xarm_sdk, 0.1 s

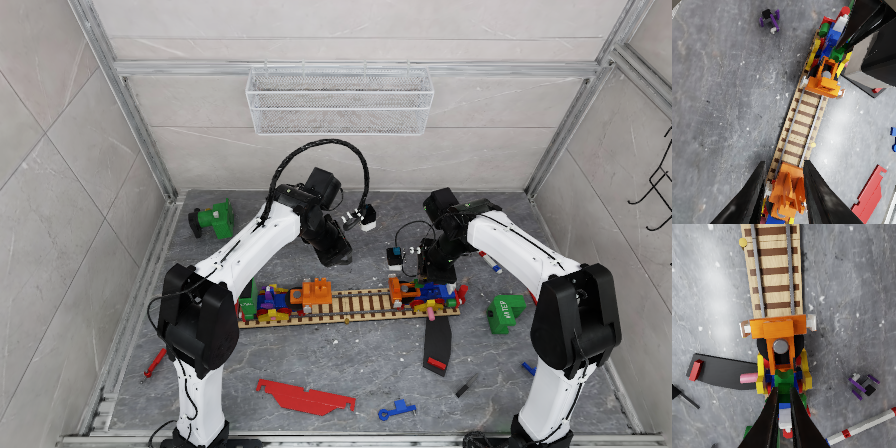R 350 -145 125, 5 23 -97, 100 0 5, 12. L 376 41 185, 16 -45 -88, -92 -39 3, 36. Camera -120 65 888, 64 -1 -77, 0 -100 1
right.set_servo_cartesian([350.0, -145.3, 124.5, 177.2, -13.3, 90.7])
right.set_gripper_position(105)
left.set_servo_cartesian([375.9, 41.4, 184.9, 178.3, -28.2, -66.6])
left.set_gripper_position(323)

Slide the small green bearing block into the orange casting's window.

right.set_servo_cartesian([348.9, -134.6, 125.4, 177.6, -15.3, 94.5])
right.set_gripper_position(0)
left.set_servo_cartesian([375.9, 41.3, 185.1, 178.4, -28.3, -66.7])
left.set_gripper_position(315)
